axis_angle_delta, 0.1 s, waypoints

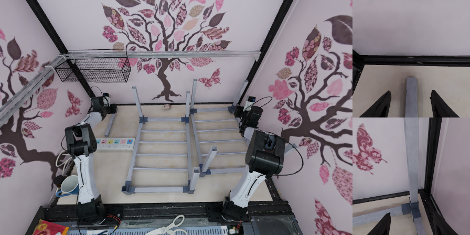R 545 -490 183, 98 -15 -17, -16 -99 -5, 58. L 672 419 68, 83 3 -56, 2 -100 -2, 57. Camera -57 -61 798, 64 -1 -77, -2 -100 -1

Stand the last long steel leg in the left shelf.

right position: 0.0 0.0 -0.1; rotation: 0.12 -0.97 -0.20 0.2; gripper: 5.8
left position: -0.6 0.0 -2.9; rotation: -0.15 0.99 -0.07 5.1; gripper: 5.8
